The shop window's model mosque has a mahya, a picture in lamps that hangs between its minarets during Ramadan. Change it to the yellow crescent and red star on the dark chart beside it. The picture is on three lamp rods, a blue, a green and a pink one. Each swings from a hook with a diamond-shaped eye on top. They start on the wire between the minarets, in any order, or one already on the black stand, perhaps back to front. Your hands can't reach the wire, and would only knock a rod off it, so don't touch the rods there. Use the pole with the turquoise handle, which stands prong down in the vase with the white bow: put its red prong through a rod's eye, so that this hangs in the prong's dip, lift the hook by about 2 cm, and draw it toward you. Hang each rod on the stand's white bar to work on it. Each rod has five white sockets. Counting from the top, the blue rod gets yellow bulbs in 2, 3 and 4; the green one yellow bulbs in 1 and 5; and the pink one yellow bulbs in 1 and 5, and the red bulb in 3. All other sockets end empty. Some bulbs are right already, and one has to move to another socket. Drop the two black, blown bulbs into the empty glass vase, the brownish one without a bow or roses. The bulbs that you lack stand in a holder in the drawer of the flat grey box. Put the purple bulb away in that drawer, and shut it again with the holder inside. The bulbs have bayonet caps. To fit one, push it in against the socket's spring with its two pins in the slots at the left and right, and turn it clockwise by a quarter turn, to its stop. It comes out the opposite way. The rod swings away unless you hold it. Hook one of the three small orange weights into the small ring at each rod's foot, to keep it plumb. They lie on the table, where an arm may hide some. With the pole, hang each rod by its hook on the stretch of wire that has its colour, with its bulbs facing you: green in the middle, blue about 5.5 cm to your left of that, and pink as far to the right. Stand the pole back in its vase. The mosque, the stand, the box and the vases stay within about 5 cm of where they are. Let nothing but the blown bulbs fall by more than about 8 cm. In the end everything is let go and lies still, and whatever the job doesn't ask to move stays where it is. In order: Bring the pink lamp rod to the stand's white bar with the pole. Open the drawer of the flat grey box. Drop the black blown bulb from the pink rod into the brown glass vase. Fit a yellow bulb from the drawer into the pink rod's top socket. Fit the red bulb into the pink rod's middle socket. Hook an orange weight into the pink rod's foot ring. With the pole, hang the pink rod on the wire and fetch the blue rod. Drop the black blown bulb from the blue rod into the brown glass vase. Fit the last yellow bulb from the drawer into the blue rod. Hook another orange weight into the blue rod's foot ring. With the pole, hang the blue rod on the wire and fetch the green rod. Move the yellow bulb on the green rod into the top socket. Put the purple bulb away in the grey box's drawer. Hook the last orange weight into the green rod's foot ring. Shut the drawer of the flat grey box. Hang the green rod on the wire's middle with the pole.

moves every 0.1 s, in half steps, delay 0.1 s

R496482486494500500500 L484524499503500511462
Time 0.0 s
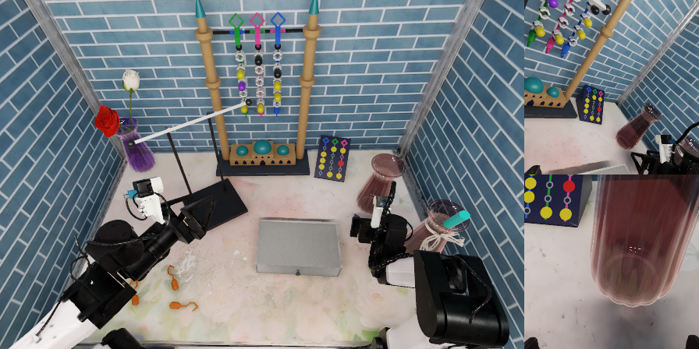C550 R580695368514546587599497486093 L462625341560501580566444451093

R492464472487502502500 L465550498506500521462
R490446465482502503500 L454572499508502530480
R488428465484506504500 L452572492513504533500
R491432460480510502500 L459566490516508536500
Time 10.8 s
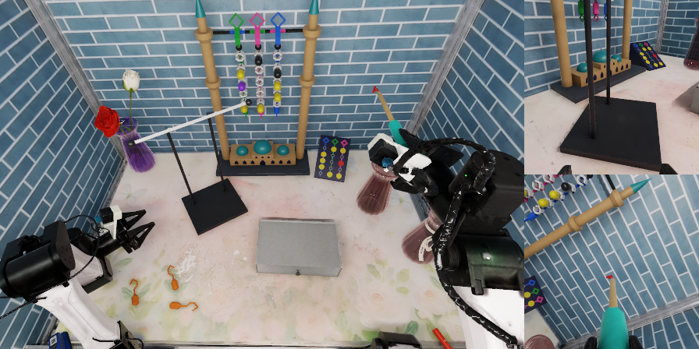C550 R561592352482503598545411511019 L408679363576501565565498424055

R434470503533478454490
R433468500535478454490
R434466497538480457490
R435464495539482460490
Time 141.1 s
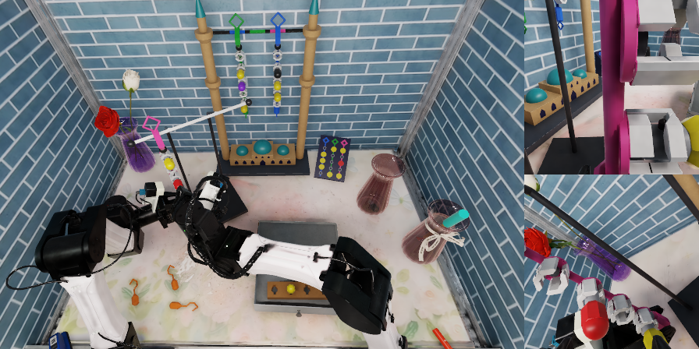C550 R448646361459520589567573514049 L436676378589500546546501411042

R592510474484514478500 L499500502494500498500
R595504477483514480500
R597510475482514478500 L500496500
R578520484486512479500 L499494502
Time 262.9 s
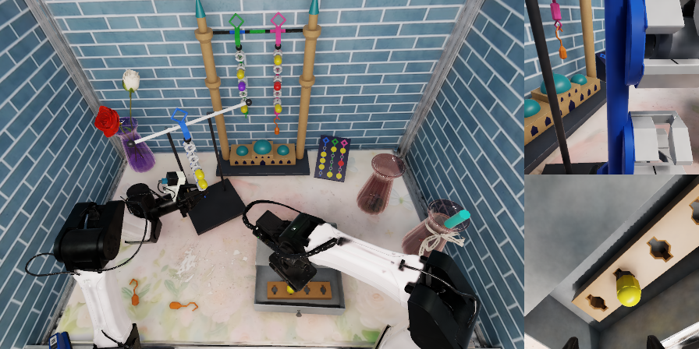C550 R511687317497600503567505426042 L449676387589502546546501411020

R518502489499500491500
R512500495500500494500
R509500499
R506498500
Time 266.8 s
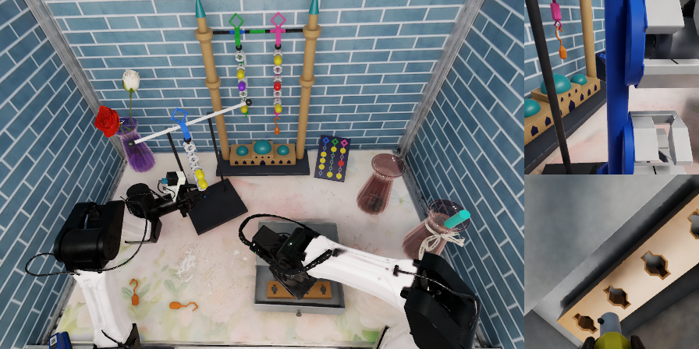C550 R512691317502599513569508428022 L449676387589502546546501411020

R496420526527478481490
R494434527530472476490
R487448529532468470490
R484456533533466466490
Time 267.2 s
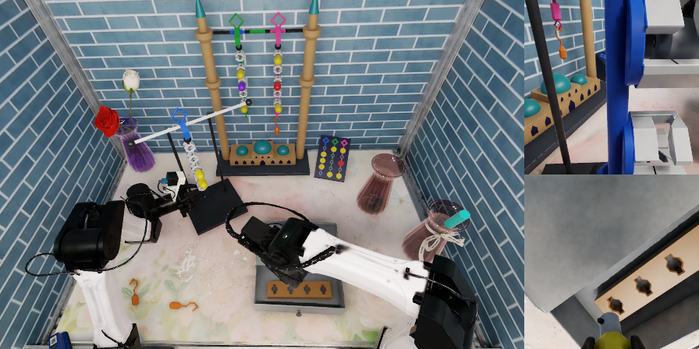C550 R508679322505596527576513436022 L449676387589502546546501411020

R482454538535466467490
R481450540537466467490
R479446542539466468490
R476444543539466468490
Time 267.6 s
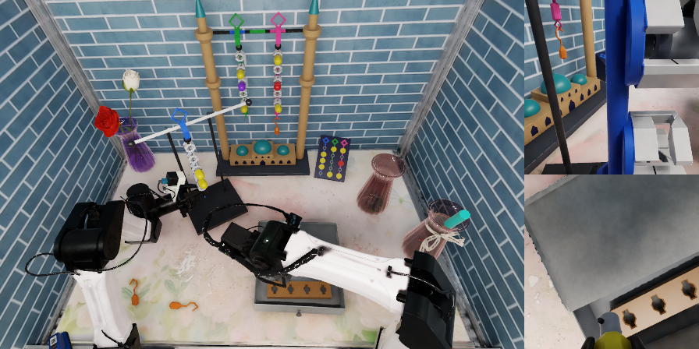C550 R503674326512590543587511452022 L449676387589502546546501411020

R475444542539466468490
R474442544539466468490
R472440544541466469490
R468440543541466469490
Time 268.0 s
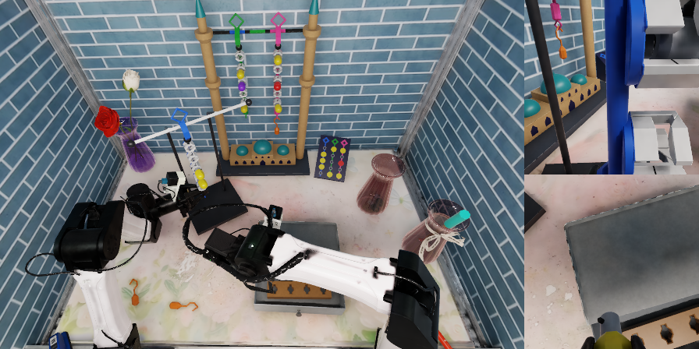C550 R498669331516580559595504469022 L449676387589502546546501411020

R463438545542464471490
R459436546542464471490
R454432547544466472490
R451430544546466474490
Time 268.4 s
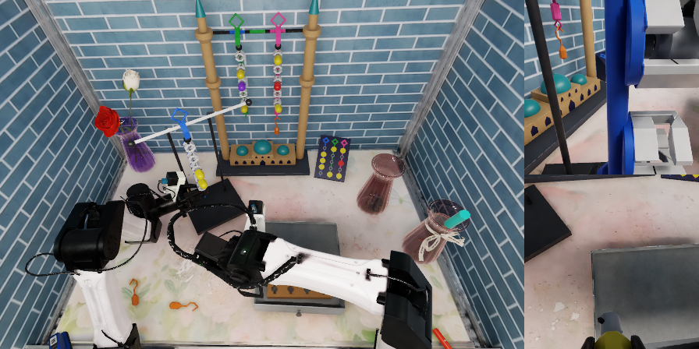C550 R493663336514567573599493487022 L449676387589502546546501411020

R449428543546466474490
R449426543547466477490
R456426541545468476490
R457420537547468477490
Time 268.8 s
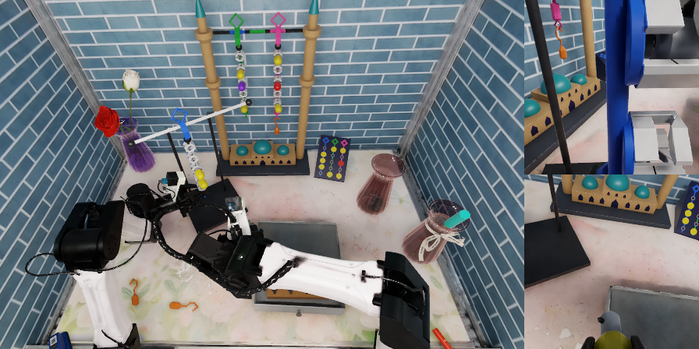C550 R485658342507551585598481504022 L449676387589502546546501411020

R460406534548468481490
R463396531548470485490
R468390530548470487490
R470388531549470490490
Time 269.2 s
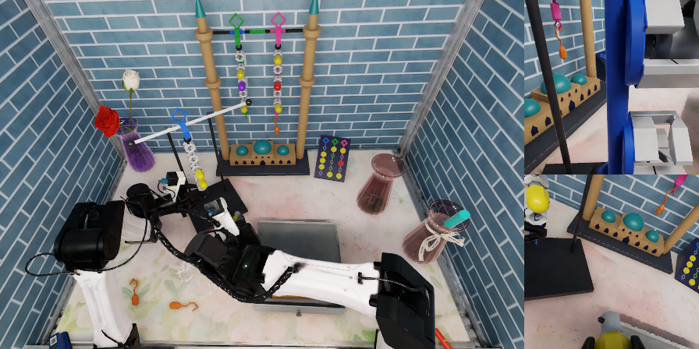C550 R478655346497536593591463518022 L449676387589502546546501411020

R472394529548468487490
R472396529547468489490
R468396528545466489490
R466394523545462491490
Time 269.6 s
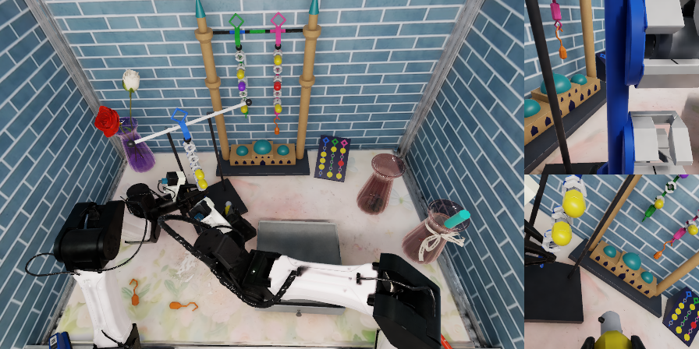C550 R474649350486522597581446524022 L449676387589502546546501411020

R468402524543464490490
R470412524541466489490
R467424526536472492490
R462440528529476494490
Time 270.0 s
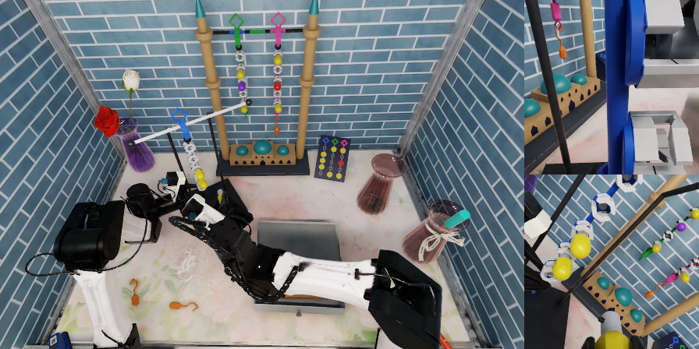C550 R470642355473509596570433526022 L449676387589502546546501411020

R445456529521480498490
R431454533518484503490
R429442533515486511490
R440438532514490517490
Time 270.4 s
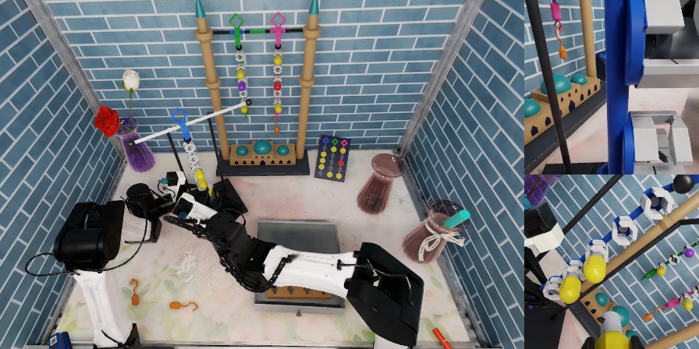C550 R462644360467507594561426527022 L449676387589502546546501411020

R459440525512492516490
R473446527510494516490
R482450526510496514490
R486452527509496513490
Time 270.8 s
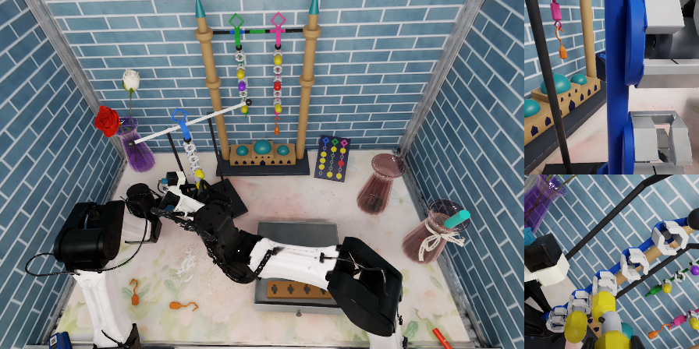C550 R455641364465505594562427527022 L449676387589502546546501411020

R487454523509496513490
R488456517509494513490
R489454515509496513490
R490454518509496513490
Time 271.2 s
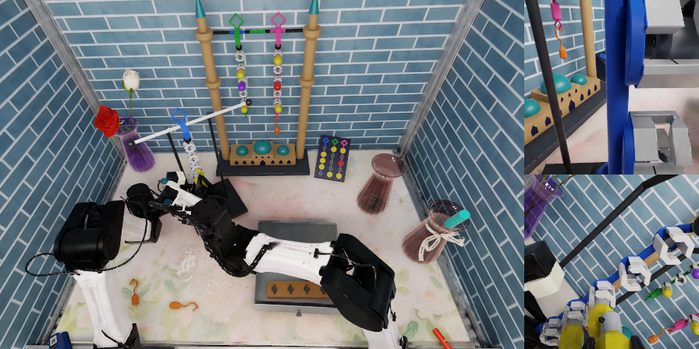C550 R454641368466504594563427526022 L449676387589502546546501411020

R490452520509496513490
R493452517509496513490
R495454511509496513490
R496454505509496513490
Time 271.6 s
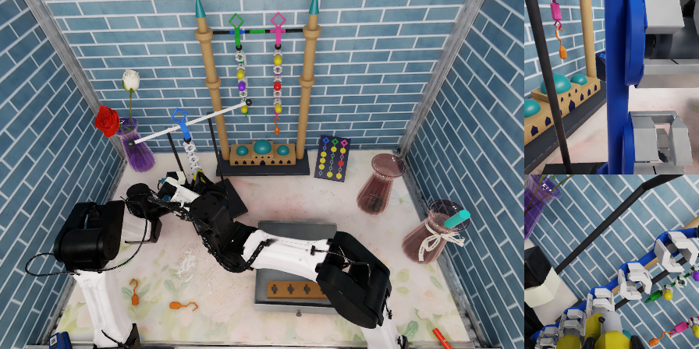C550 R453641370466504594563427526022 L449676387589502546546501411020

R495456503509496513490
R495456503509496513490
R495456503509496513490
R497458503509496513490
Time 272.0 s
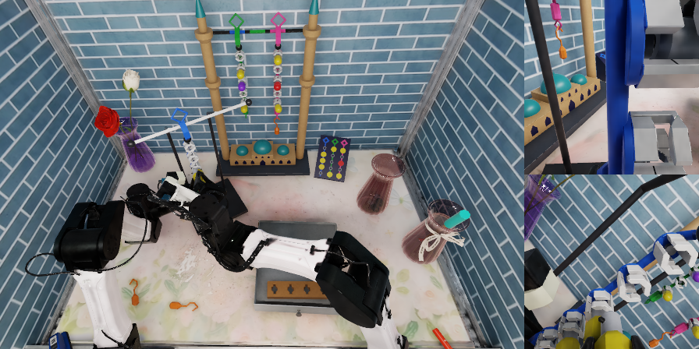C550 R453640370466503594564427526022 L449676387589502546546501411020

R499466502507496511490
R502476501504498507490
R502484501
R501488498
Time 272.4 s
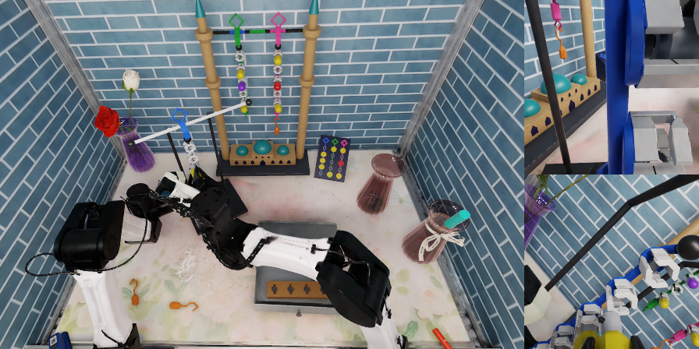C550 R452637371464499593566429525022 L449676387589502546546501411019

R502490499
R502494499
R502496499
R502496499
R502496499
R502496499
R502496499
R502496499
R502496499
R502496499
R502496499
R502496499
R502496499
R502494499
R502494499
R502494499
R501494498
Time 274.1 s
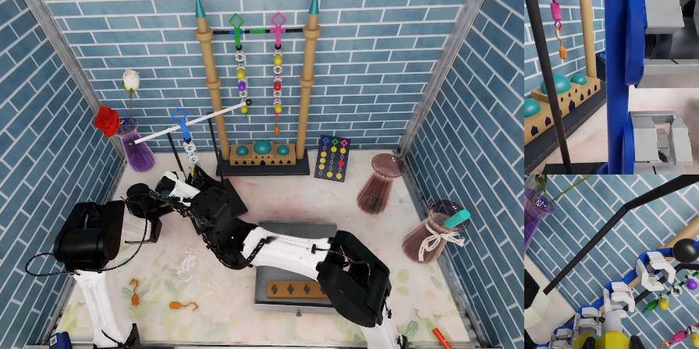C550 R452636371464499593567430525022 L449676387589502546546501411019

hold
hold
hold
hold
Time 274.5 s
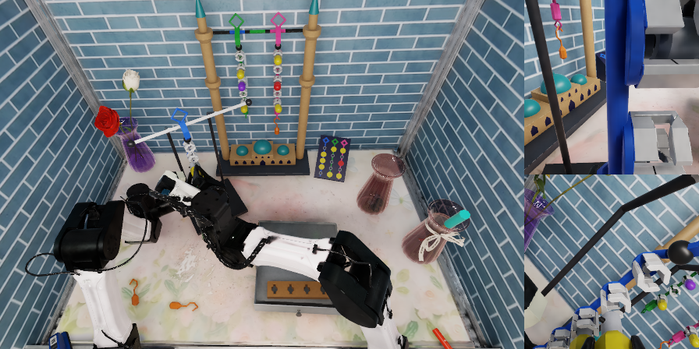C550 R452635371464499593567430525022 L449676387589502546546501411019

hold
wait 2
R508498509502502501490
R516498517
R512500516
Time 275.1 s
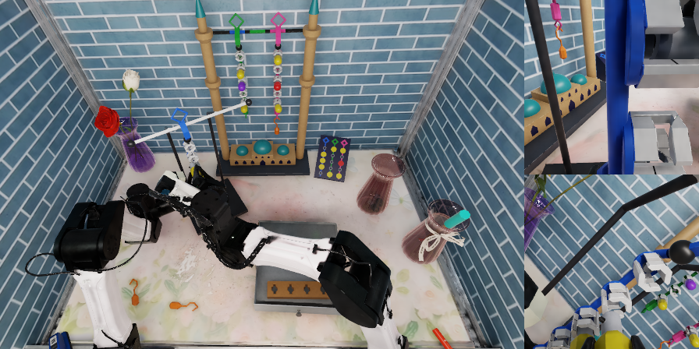C550 R452635371464499593567430525022 L449676387589502546546501411019

R509500513
R500500508502496501490
R496500505502494501490
R495498509502492501490
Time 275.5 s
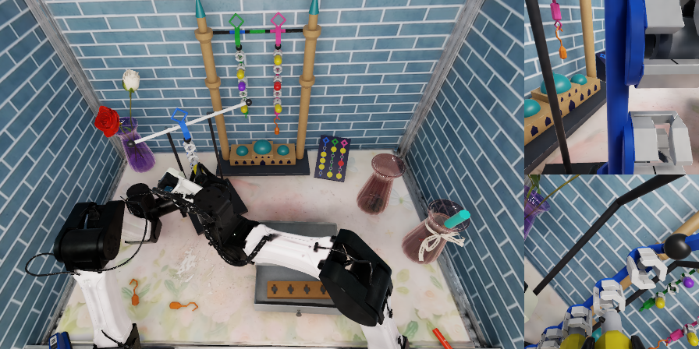C550 R454635373465499594567430524022 L449676387589502546546501411019

R498500512502492501490
R498500512502492501490
R497498510502490501490
R495500509502490501490
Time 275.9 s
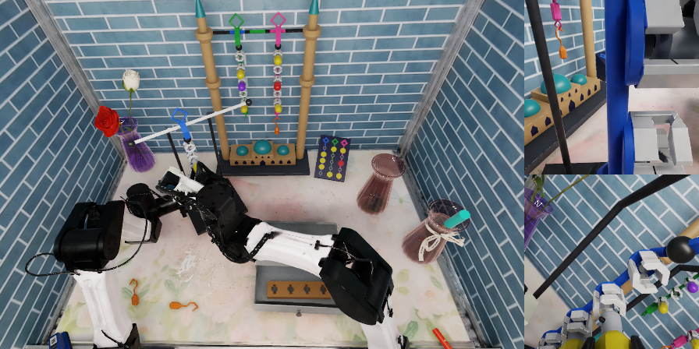C550 R453635374462499592566430527022 L449676387589502546546501411019

R495500509502490501490
R495500509502490501490
R497500510502490501490
R498500508502490501490
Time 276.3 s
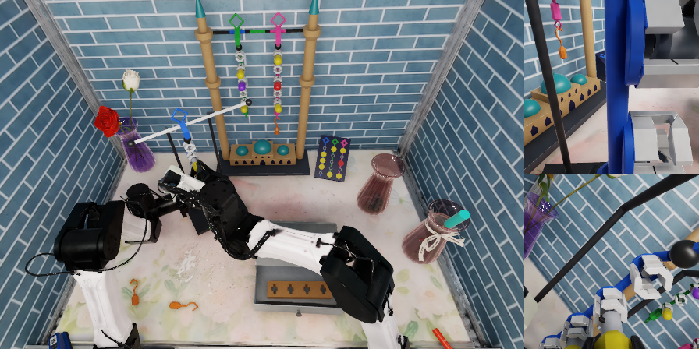C550 R453635375458499591565430529022 L449676387589502546546501411019

R498500508502490501490
R498500508502490501490
R498500508502490501490
R498500508502490501490
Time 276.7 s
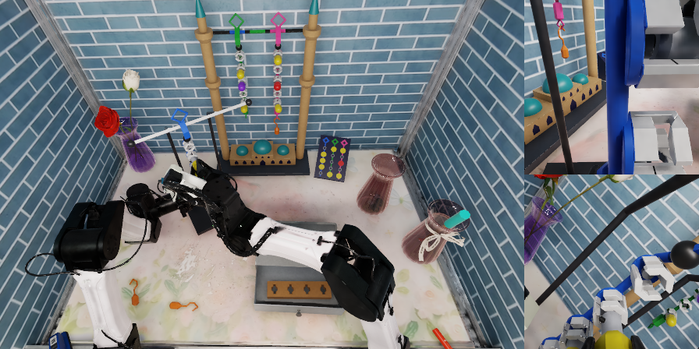C550 R453635376454499589564430532022 L448676388588502547547500412019

R498500508502492501490
R501498509502494501490
R503498511
R503498509
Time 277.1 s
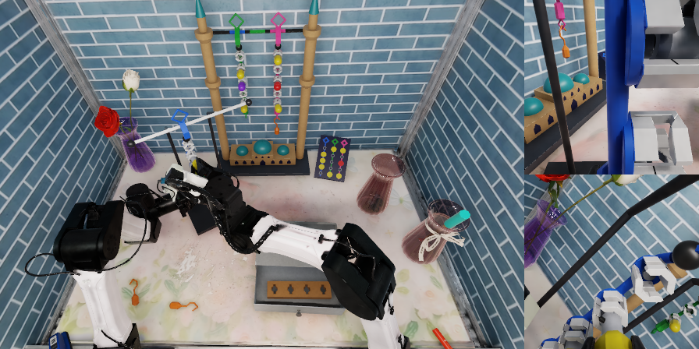C550 R452635377451499587562430534022 L448676388588502547547500412019

R504498507
R505498506
R505498506
R505498506
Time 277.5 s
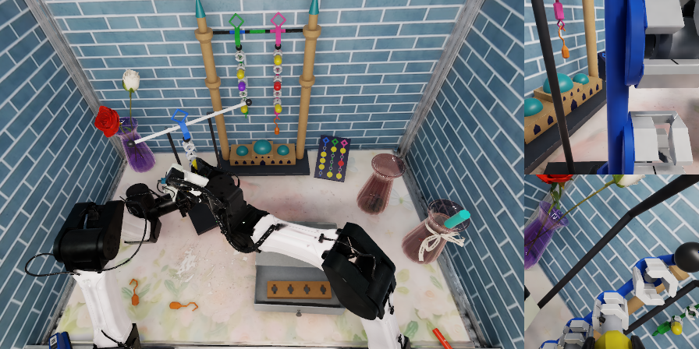C550 R452635377450499587562430535022 L448676388588502547547501412019

R506498506
R505498506
R505498506
R505498506
R503498503
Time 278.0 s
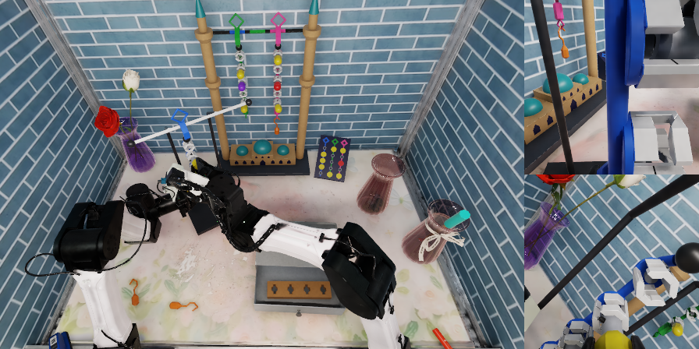C550 R452635377449499586561429535022 L448676388588502547547501412019

R503498503
R503498503
R505498504
R503498503
R503498503
R503498503
R503498503
R503498503
R503500511502508499490
R500500521505516497490
R496500526505520497490
R493500529505522497490
R495500524504520499490
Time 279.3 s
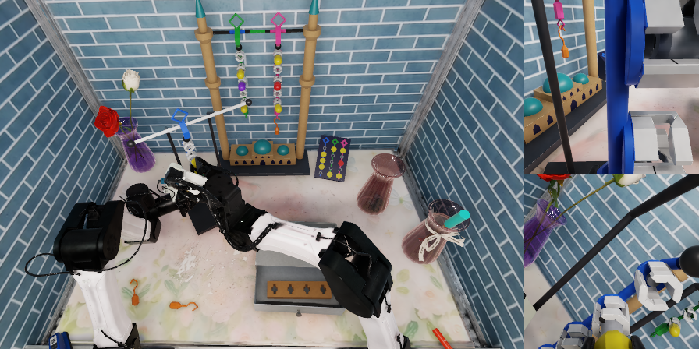C550 R451635379452498587561428532022 L448676388588502547547500412019

R494498521504516499490
R490498520502512501490
R488498519504510501490
R487498517501510502490 L501500496
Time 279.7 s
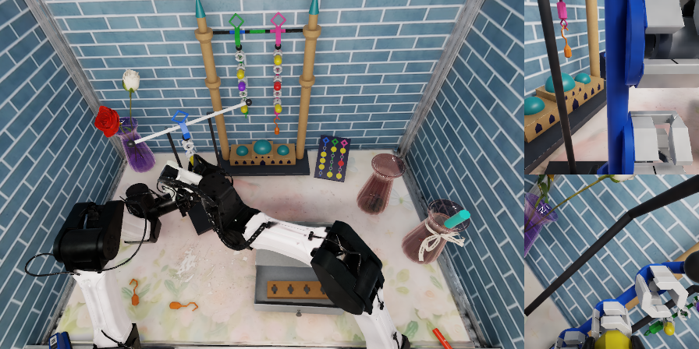C550 R450635381456497590562427528022 L448676388588502548548499412019

R492500514501508502490 L504502493
R494500513502506501490 L507502492
R497502511491504522490 L507504490
R497502511481502542490 L507504490
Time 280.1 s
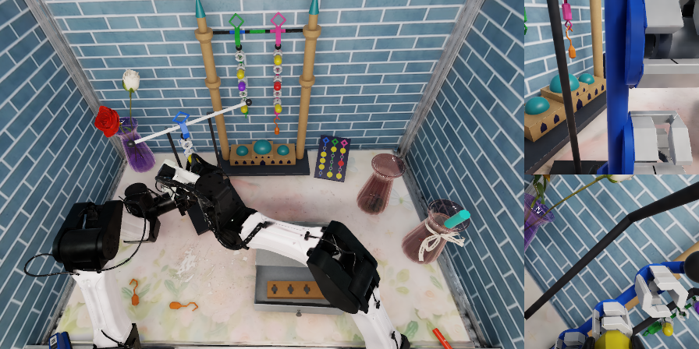C550 R449635381458496590563427527022 L447676389587501549549500413019

R497502511473500563490 L507504490
R497502511470500572490 L507504490
R497502511466500577490 L507502492
R497502511465500579490 L507502492
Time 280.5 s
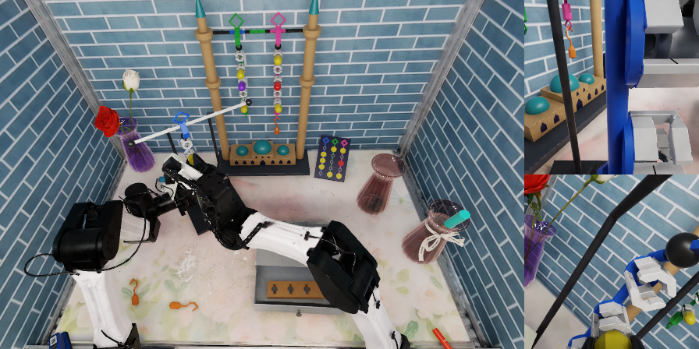C550 R449635381458496591579448534021 L447676389587501549549500413019

R497502511475500561490 L507502492
R497500511484502539490 L507502492
R497500511491502522490 L507502492
R497500511496502513490 L507502492
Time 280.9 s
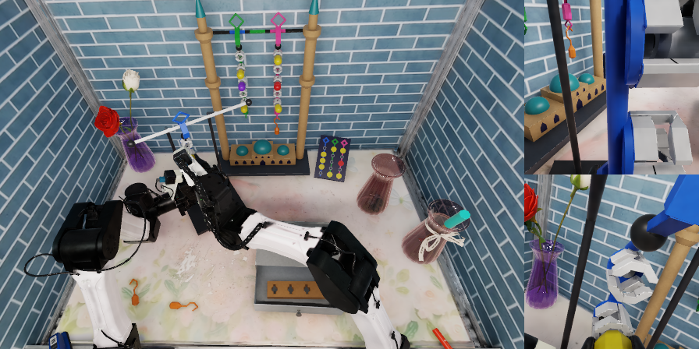C550 R449635381458496591588474540021 L447676389587501549549500413019

R497500511497502510490 L507502492
R497500511498504508490 L507502492
R497500510 L507502492
R497500510 L507502492
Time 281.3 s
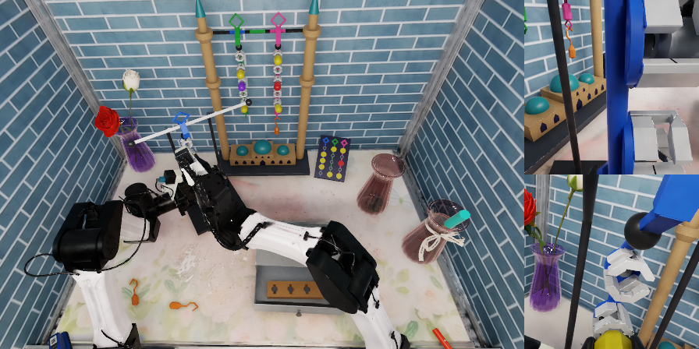C550 R449635381459496591589478539021 L447676389587501549549499413019

R497500510 L507502492
R497500510 L507502492
R497500510 L507502492
R497500510 L507502492
R497500510 L507502492
R497500510484498539490 L507502492
R497500510468496578490 L507502492
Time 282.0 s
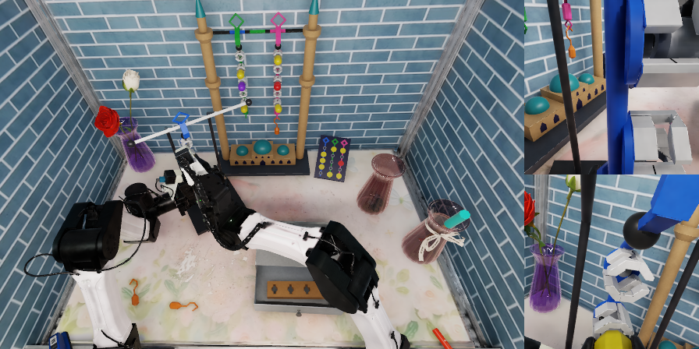C550 R449635381459496591590481539021 L447676389587501549549499413019

R497500510455494607490 L507502492
R497500510448492624490 L507502492
R497500510443492631490 L507502492
R497500510442492637490 L507502492
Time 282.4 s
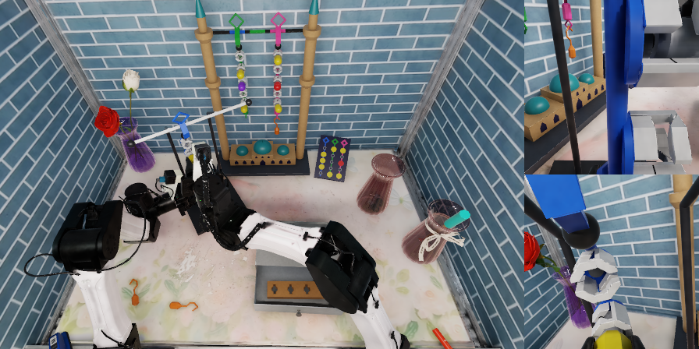C550 R448635381459497591587531540021 L447676389587501549549499413019

R500496508459494600490 L507504492
R502494507476498566490 L507502492
R504494501489500536490 L507502492
R508494494496502520490 L507502492
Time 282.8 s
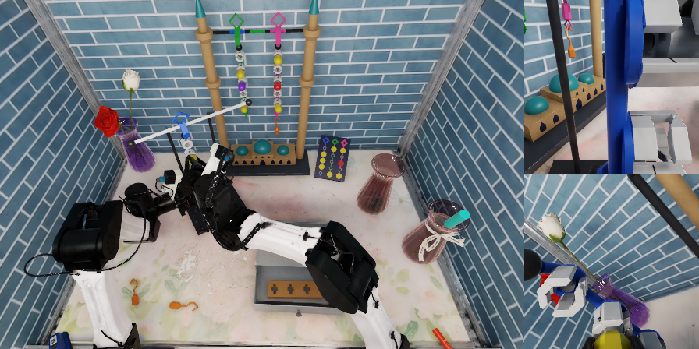C550 R448635381459497591562573530021 L447676389587501549549499413019

R513498485497500510490 L507502492
R516500476498500506490 L506502494
R515500479497500503529 L506502494
R511498485498500501529 L503500497
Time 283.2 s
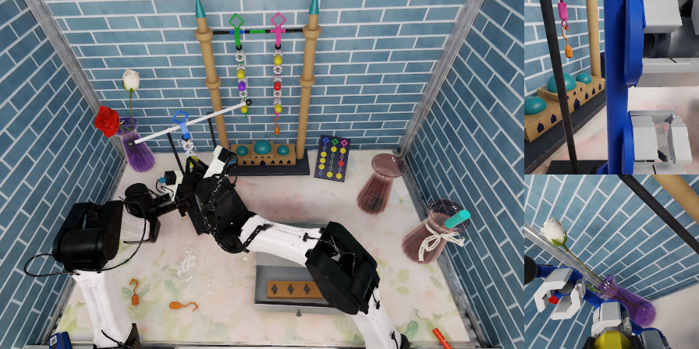C550 R449635380460495591557577529026 L448676388588502547547501412019

R506500487497500497520 L499498504
R499508483495496494500 L493500508498494499490
R499506483496496493500 L493500508498494499490
R499506483496496493500 L493500508498494499490
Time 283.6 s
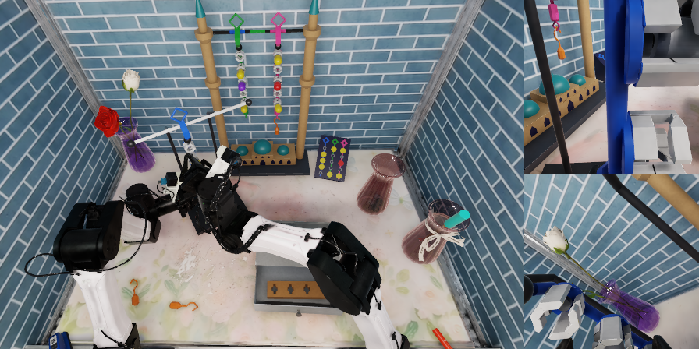C550 R451634380461494592556578528050 L449676387589502545545502411019

R509514465494498492500 L493500508498494499490
R518522447492500491500 L493500508497494497490
R536538438486502483500 L494502506497494497490
R539548434482502478500 L494502506496494499490
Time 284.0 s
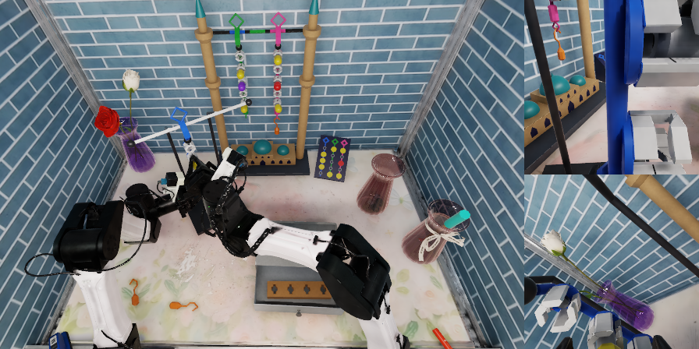C550 R455634377463496593557578526050 L449676387589501545545503411019

R528550450482500478500 L496502507496494499490
R538552459478502475500 L496502507496496499536
R550558465473504471500 L496502505496496499536
R564564461471504466500 L496500507495498496523
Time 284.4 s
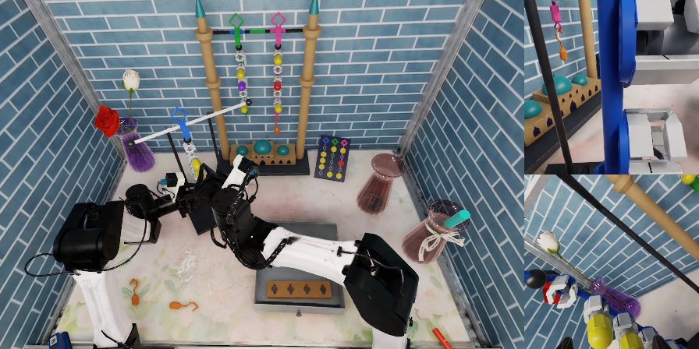C550 R464634369465502594561577521050 L448676387589501546546503411042

R572554461470506468500 L496498507495498496500
R576552463468506467500 L498498508
R576556463467506465500 L498498508
R560564474471504466500 L498498506
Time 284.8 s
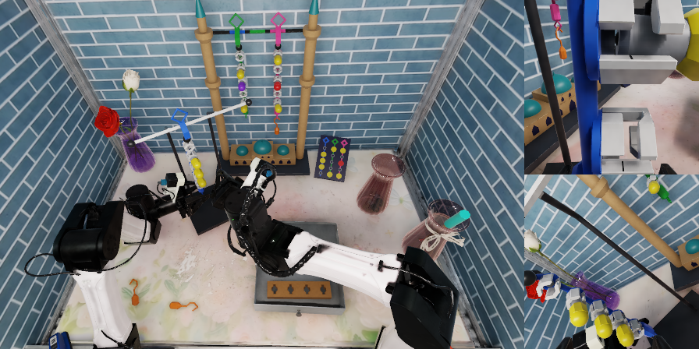C550 R475632363469513594567574512050 L448676387589502546546502411054

R562568475471506466500 L498498506
R567572472469506465500 L498498506
R579568468467506463500 L498498506
R565558472472506468500 L499500504
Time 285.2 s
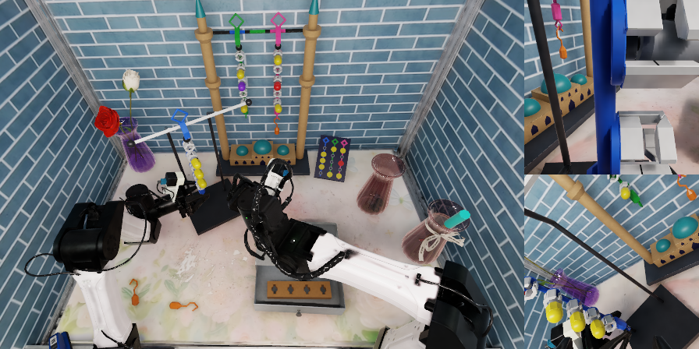C550 R486633359474524593572569503050 L448676387589501546546501411054

R567554472472506468500 L486500492
R570558469470506468500 L474500482500502500500
R581558466467506465500 L468498469500506500500
R565552472471504470500 L472498468498506499500
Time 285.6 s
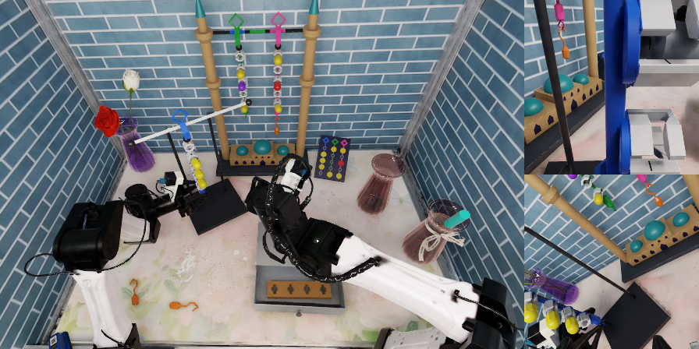C550 R498633355480533592577564494050 L447676387588501547547500412054

R564548469471504470500 L472498468498504499500
R566548468469502470500 L471494470500500500500
R576542464466502469500 L463494470499496502500
R557532469472500475500 L470488474
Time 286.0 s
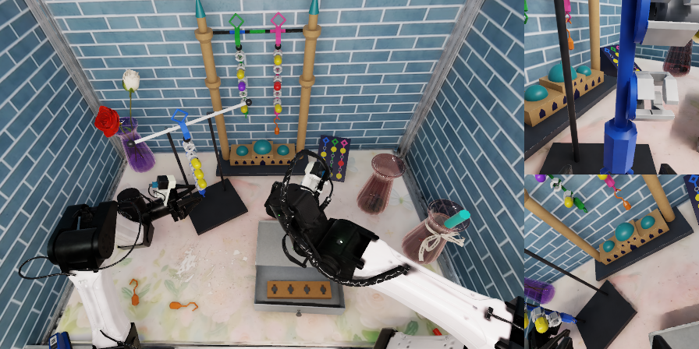C550 R510634352487542590581556485050 L441679385587503548549496413054

R556528467472500475500 L471482470503492503500
R560534466468500474500 L473486465499488504500
R574534464465502471500 L466492460496480505500
R583526460465502471500 L463494455492474506500
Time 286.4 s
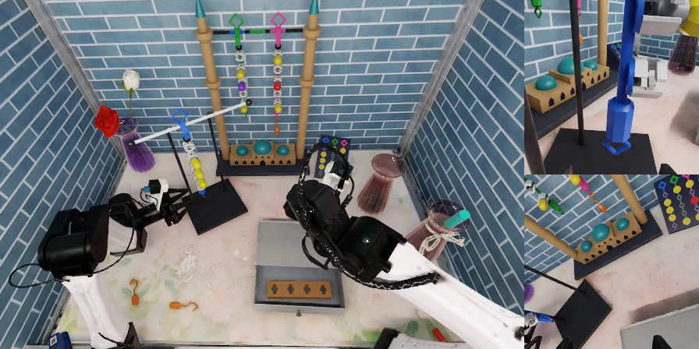C550 R521632348494549587584550478050 L436679381585504553553494416054

R582526456465500471500 L465496450489470507500
R580530455463498470500 L471502445487468509500
R578532457462496467500 L472504441486466510500
R578532457460496467500 L470510441486466512500
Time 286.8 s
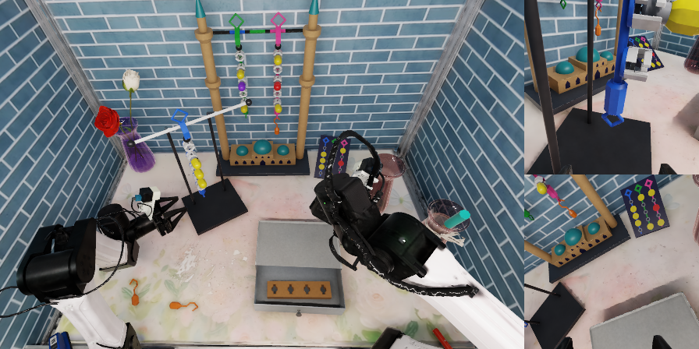C550 R536630344502556583585543469050 L431678373575510565566491425054

R575530458459494469500 L470514441486466512500
R575530458459494471500 L470518441484466512500
R575528458459492471500 L471524437480466511500
R571528459460492473500 L471526437480466511500
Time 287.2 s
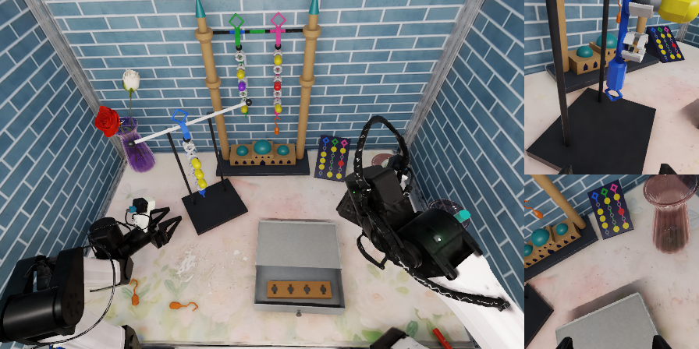C550 R550628340511563577587531462050 L427678364563518576578490438054

R570526461460492473500 L470528434480466511500
R569524465461490476500 L471532431478466510500
R566522468461490476500 L471536431478468510500
R564520474465490479500 L475538432474470511491
